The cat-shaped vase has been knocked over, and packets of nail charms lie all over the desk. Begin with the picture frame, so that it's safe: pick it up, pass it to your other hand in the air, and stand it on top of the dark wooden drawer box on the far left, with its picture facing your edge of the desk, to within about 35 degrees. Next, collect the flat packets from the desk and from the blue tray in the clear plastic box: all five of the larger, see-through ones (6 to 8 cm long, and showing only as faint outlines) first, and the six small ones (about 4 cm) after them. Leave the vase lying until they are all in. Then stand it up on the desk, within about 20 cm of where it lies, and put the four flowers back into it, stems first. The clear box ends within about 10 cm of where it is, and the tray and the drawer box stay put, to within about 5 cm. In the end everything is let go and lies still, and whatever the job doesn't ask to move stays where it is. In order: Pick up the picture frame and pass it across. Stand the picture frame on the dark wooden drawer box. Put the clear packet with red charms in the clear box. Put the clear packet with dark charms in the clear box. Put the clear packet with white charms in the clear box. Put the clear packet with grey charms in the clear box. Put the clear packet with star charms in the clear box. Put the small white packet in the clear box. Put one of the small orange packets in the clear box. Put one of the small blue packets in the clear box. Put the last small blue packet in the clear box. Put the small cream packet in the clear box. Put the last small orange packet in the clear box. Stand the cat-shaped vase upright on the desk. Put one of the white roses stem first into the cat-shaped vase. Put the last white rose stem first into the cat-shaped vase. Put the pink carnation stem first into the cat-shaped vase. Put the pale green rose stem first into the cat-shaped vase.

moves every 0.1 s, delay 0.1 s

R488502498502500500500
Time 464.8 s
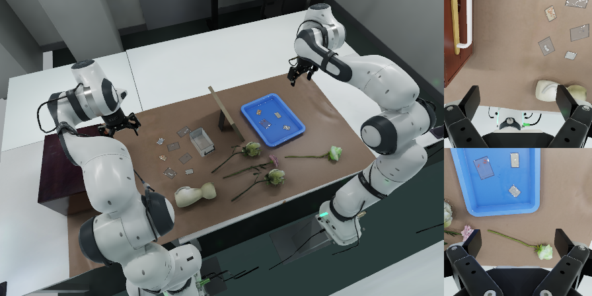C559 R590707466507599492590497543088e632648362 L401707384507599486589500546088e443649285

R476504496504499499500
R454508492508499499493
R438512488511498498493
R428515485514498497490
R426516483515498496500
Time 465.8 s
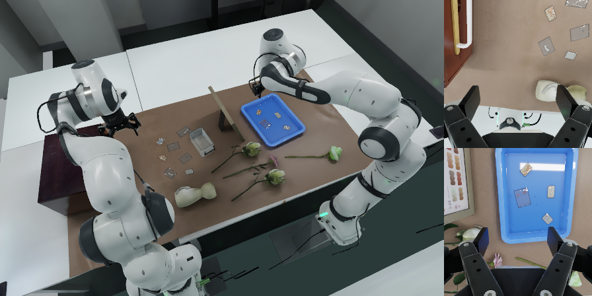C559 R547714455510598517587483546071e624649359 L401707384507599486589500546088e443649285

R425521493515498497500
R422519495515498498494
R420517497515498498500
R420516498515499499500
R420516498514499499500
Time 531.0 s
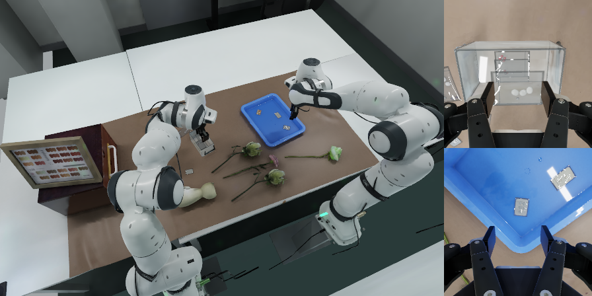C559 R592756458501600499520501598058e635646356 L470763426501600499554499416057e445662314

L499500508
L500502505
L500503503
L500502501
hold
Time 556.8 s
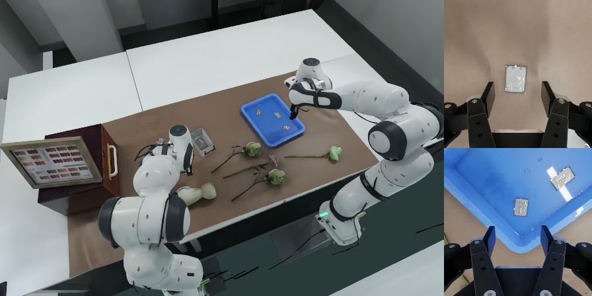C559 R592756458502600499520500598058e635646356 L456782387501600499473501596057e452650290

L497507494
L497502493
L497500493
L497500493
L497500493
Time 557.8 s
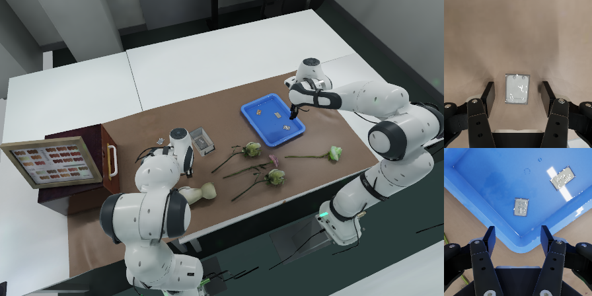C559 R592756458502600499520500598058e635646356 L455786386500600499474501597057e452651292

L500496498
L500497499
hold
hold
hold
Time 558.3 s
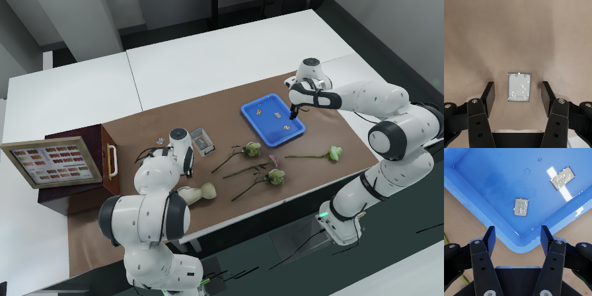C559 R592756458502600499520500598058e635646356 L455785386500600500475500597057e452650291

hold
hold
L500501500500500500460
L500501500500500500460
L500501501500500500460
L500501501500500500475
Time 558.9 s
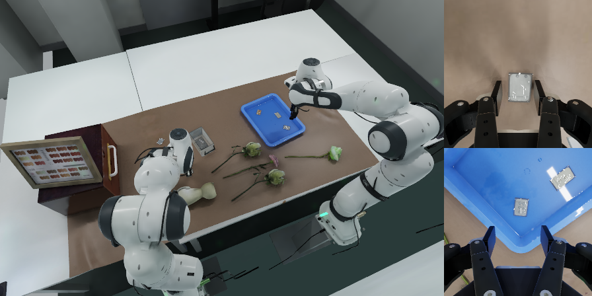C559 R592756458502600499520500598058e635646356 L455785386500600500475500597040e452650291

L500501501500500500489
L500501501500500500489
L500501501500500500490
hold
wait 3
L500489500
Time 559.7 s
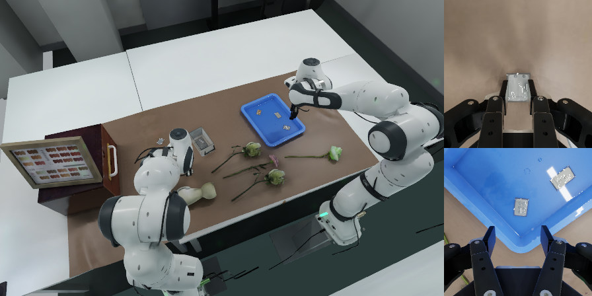C559 R592756458502600499520500598058e635646356 L455785386500600500475500597021e452650290

L500478500
L500458500
L500500500
L500500500
L500509498
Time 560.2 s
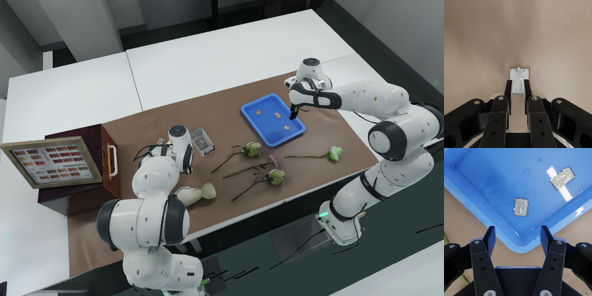C559 R592756458502600499520500598058e635646356 L455780387500600500475500597016e452649288

L500507500
L500504502
L500502503
L500502503
L501501502
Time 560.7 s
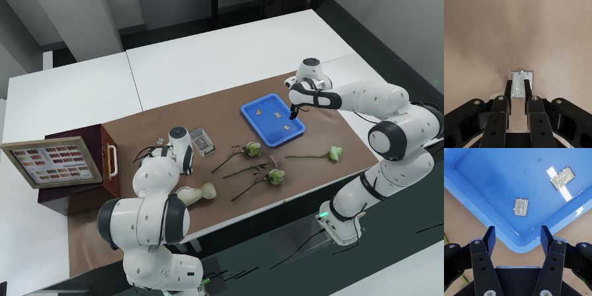C559 R592756458502600499520500598058e635646356 L455782386500600500475500597016e452649289

L501501502
hold
hold
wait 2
L500499501500500500540
L500499501500500500540
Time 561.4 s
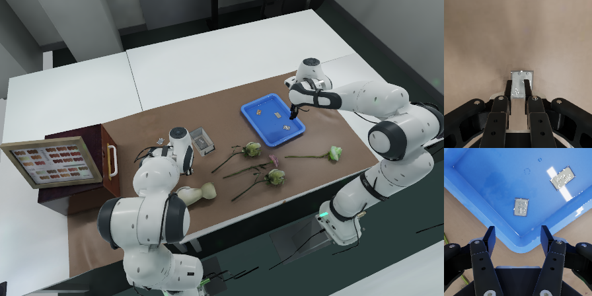C559 R592756458502600499520500598058e635646356 L455783386500600500475500597017e452650289

L500499501500500500539
L500500501500500500527
L500500500500500500515
hold
hold
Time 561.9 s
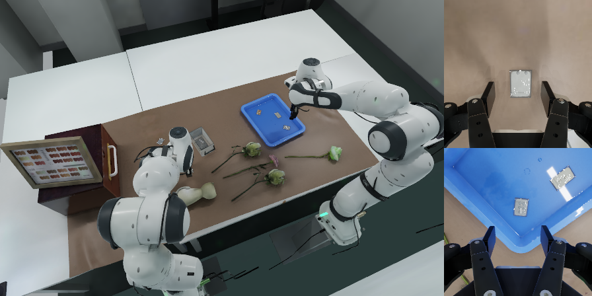C559 R592756458502600499520500598058e635646356 L455783386500600500475500597057e452650289

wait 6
L500488500
L500475500
L500456499
L500440497
L496432504
L493431511
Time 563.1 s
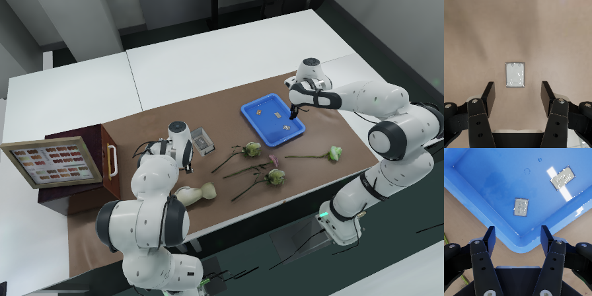C559 R592756458502600499520500598058e635646356 L455774389500600499475501597057e452649287

L491447518
L490465522
L493483515
L496495508
L498501503
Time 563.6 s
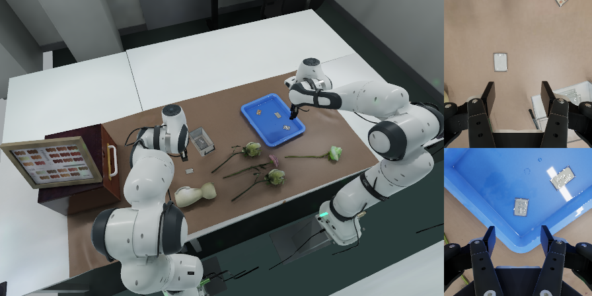C559 R592756458502600499520500598058e635646356 L452757395500600502473498596057e451648282

hold
hold
L500498499
L500497499
L500497499
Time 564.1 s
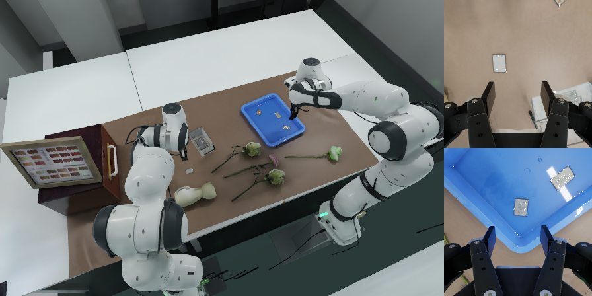C559 R592756458502600499520500598058e635646356 L452758396500600500475500597057e451648285

L500498498
L500499498
L500499498
L501499498
L501499498
L501499498
L504509491500498500500
L508519484500497500500
L512536475500495500500
L515549471501493500500
L514557476502493500500
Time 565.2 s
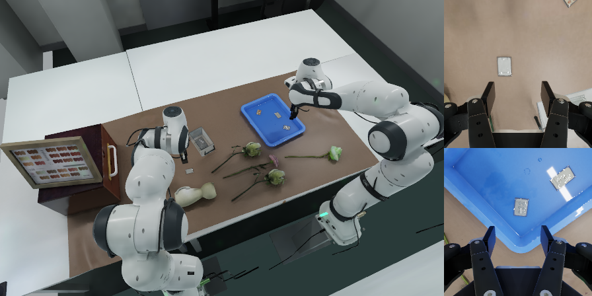C559 R592756458502600499520500598058e635646356 L452763393500600498474502597057e451648285

L511560484502495500500
L507551493502496500500
L505542499501497500500
L505532503501497500500
L505525504501497500500
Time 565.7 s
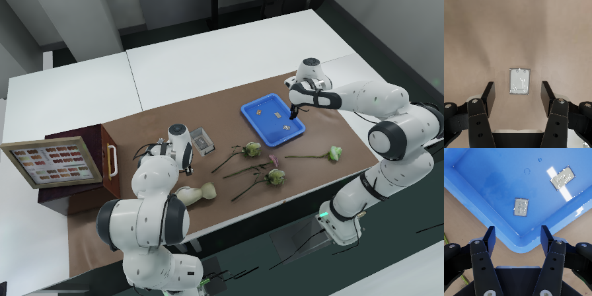C559 R592756458502600499520500598058e635646356 L454781386500600498472502596057e452649288

L505517504502497500500
L504511504502497500500
L504507503502497500500
L504505502501497500500
L504505502501497500500
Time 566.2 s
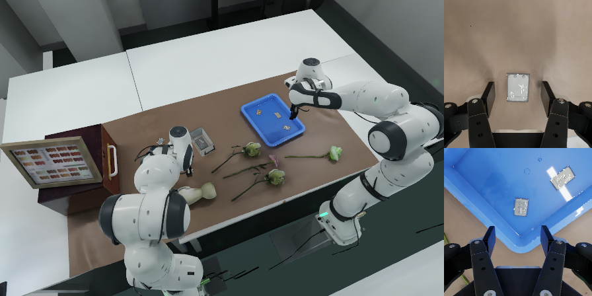C559 R592756458502600499520500598058e635646356 L454785387500600498472502596057e452650292

L504505502501497500500
L504505502
L503505501
L501504501
hold
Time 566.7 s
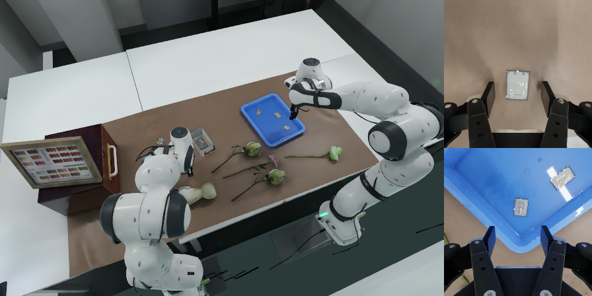C559 R592756458502600499520500598058e635646356 L456786387500600499470501595057e452651292

hold
hold
L499498500
L499498500
L499498500
L499498500
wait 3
L500498500500500500460
L500498500500500500460
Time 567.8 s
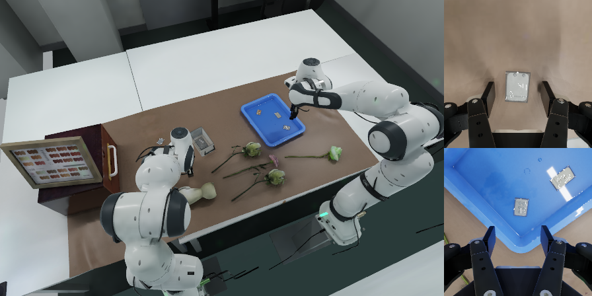C559 R592756458502600499520500598058e635646356 L456786388500600499469501595057e452651293

L500498500500500500461
L500499500500500500476
L500500498500500500489
L500500498500500500489
L500500498500500500489
L500500498
L500500498
L500500498
L500500498
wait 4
L500488499
L500475499
L500457499
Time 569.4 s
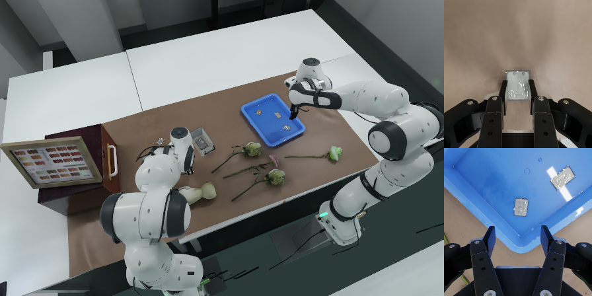C559 R592756458502600499520500598058e635646356 L456785388500600500469500595026e452650292

L500442500
L502433505
L504430510500498500490
L512444530500494500490
L520460548499491500490
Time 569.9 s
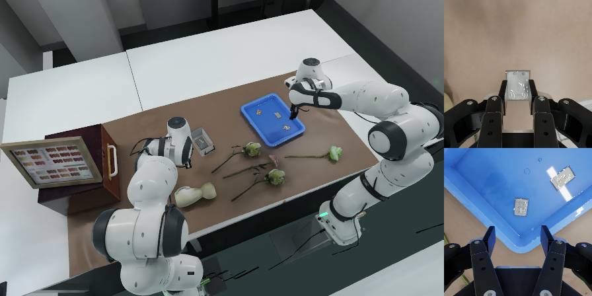C559 R592756458502600499520500598058e635646356 L456765388500600500468500595027e452648282

L528483566499488499490
L533501579498486499490
L535517586497485499490
L535525588496486500490
L530526577496488500490
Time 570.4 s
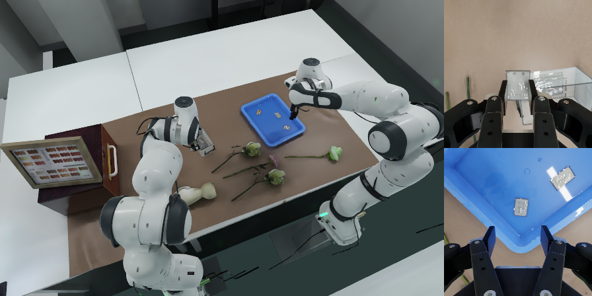C559 R592756458502600499520500598058e635646356 L465755407500600503453498588027e453651291

L525522564496491500490
L516515544497494500490
L509508528498497501490
L504504516
L503502510
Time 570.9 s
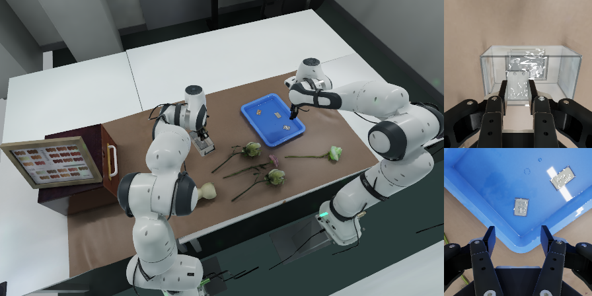C559 R592756458502600499520500598058e635646356 L471761424501600501445500584027e455659310

L503503507
L503504507
L503505507
L501506507
L500506505
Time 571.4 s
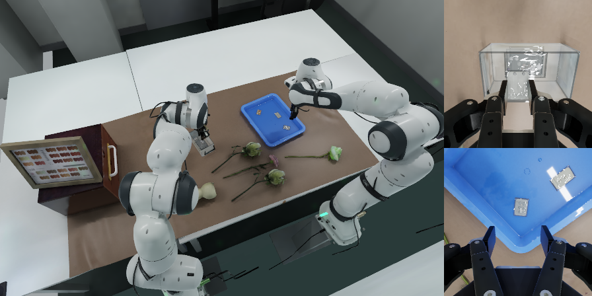C559 R592756458502600499520500598058e635646356 L472761425500600500445500583027e455660311

L499504503
hold
L499498499
L499497498
L500497498
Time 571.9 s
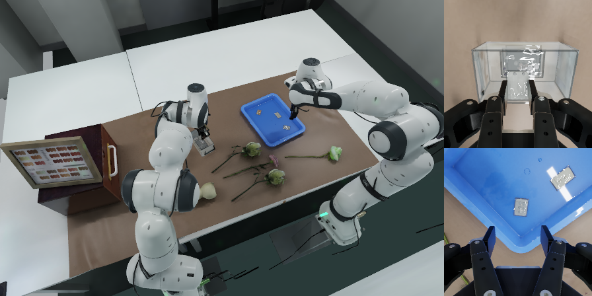C559 R592756458502600499520500598058e635646356 L472762426500600499445500583027e456661313

L500498497
L500498497
L500498497
L499498497
L499498497
L499498497
L499498497
L500499497
L500500497
L500501498
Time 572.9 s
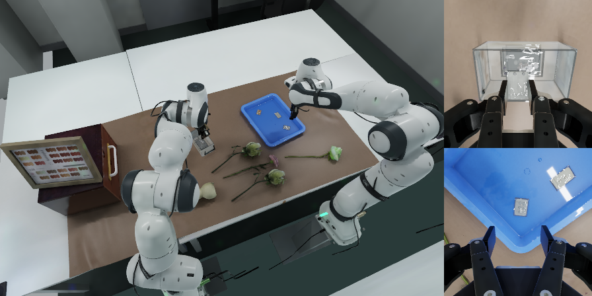C559 R592756458502600499520500598058e635646356 L472761426500600500445500583027e456661313

L500502498
hold
hold
hold
hold
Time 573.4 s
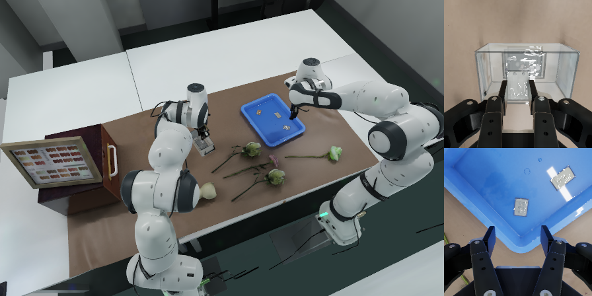C559 R592756458502600499520500598058e635646356 L472762426500600499445501583027e456661312

hold
L500509501
L500519500
L500531499
L500541499
L499541501
L499539503
L500528506
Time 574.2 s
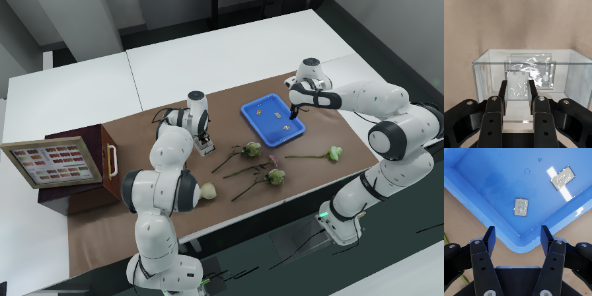C559 R592756458502600499520500598058e635646356 L472771423500600499445500583027e456661313

L500517507
L500509508
L500506508
L500505508500500500514
L500505508500500500510
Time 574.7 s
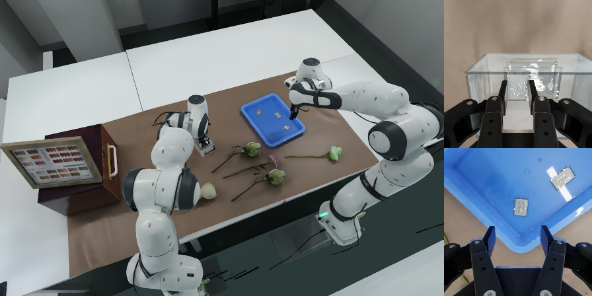C559 R592756458502600499520500598058e635646356 L472776423500600499445501583027e456663314

L500505508500500500510
L500505508
L501504507
L501502505
L501500503
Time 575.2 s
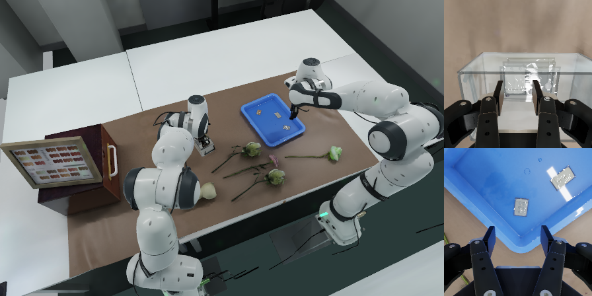C559 R592756458502600499520500598058e635646356 L471777424500600499445501583037e456663316

hold
L500498499
L500498498
L500499497
L500485497
L500470497
L494452495500499500500
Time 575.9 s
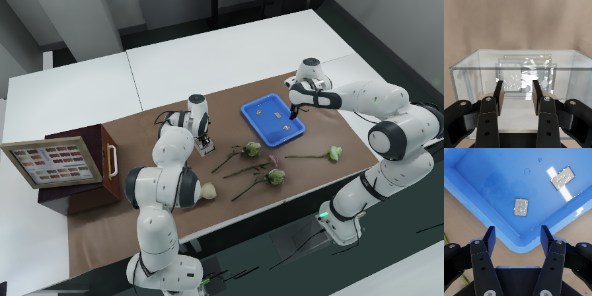C559 R592756458502600499520500598058e635646356 L472777426500600500445500583037e456664316

L488438492500498500500
L464450482500492500514
L441467473500487500514
L423489466499483499527
L416505460499481498515
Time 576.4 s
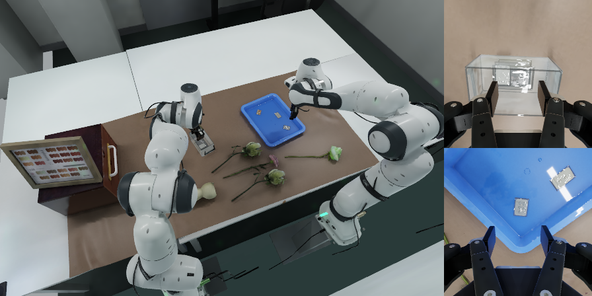C559 R592756458502600499520500598058e635646356 L464761426499600500441499581050e455660311

L418515457499480497517
L424518459501480497505
L431521461502481497500
L436523463502482496500
L457534470502486496500
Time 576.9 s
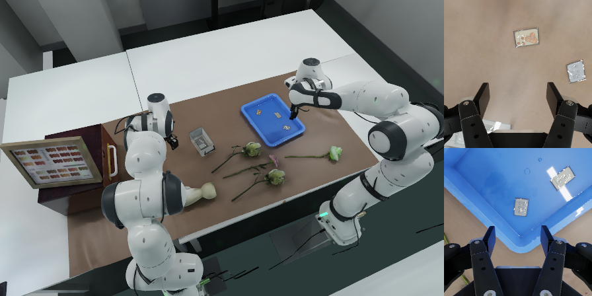C559 R592756458502600499520500598058e635646356 L427767413497600497423499564069e447657305

L476545477502490496500
L495545486503494496500
L505544493502496496500
L507535497502498497500
L507526499502498497500
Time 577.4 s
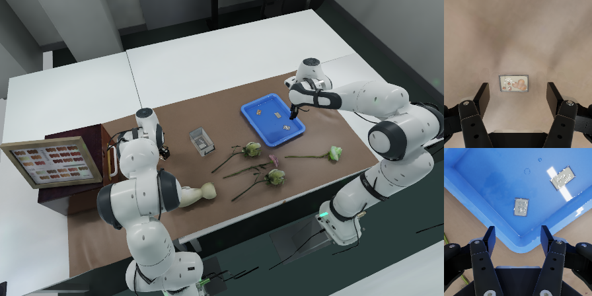C559 R592756458502600499520500598058e635646356 L416781406498600498417499556069e444657306

L507515499502498497500
L507508498502498497500
L507503498502498497500
L507501498502498497500
L507501498502498497500
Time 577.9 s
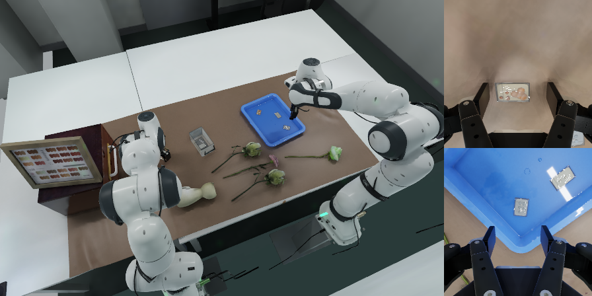C559 R592756458502600499520500598058e635646356 L416786407497600498417499556069e444659309

L507501498502498497500
L506501497501499497500
L505501496
L503499497
L502499497
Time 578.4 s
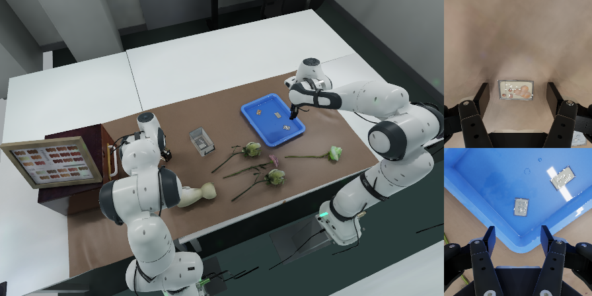C559 R592756458502600499520500598058e635646356 L417786407500600499416500555069e444659309

L501499497
L501499497
L500499497
L499499498
hold
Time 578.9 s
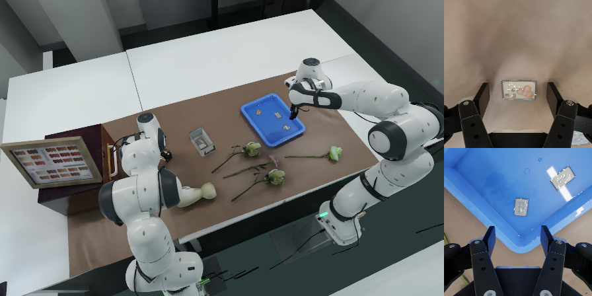C559 R592756458502600499520500598058e635646356 L418786406500600499417501555069e444659309

hold
hold
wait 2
L499499500500500500460
L500499500500500500460
L500500500500500500460
